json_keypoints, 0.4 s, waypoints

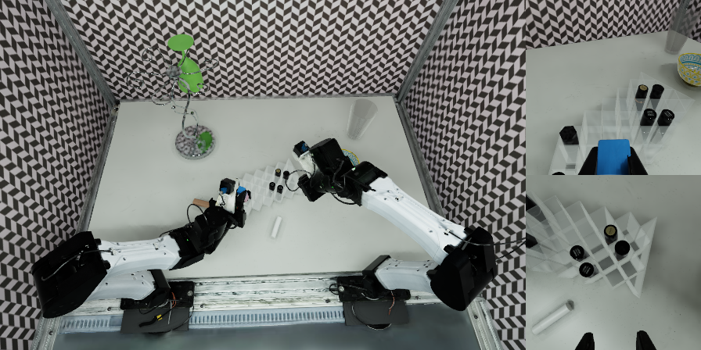R 266 -120 164, 46 32 -83, 57 -82 0, 30. L 247 64 144, 86 -43 -27, -43 -90 7, 18. Camera -155 16 933, 50 -2 -86, -3 -100 0
{"right": {"points": [211.4, -158.3, 263.6, 251.8, -99.2, 164.1, 280.3, -140.1, 163.9]}, "left": {"points": [143.4, 116.3, 176.9, 238.4, 47.3, 145.7, 254.8, 81.6, 142.9]}}

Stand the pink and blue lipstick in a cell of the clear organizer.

{"right": {"points": [211.5, -158.2, 263.6, 252.0, -99.2, 164.2, 280.4, -139.9, 164.0]}, "left": {"points": [144.6, 113.1, 171.1, 241.3, 49.6, 136.8, 252.4, 72.5, 135.2]}}
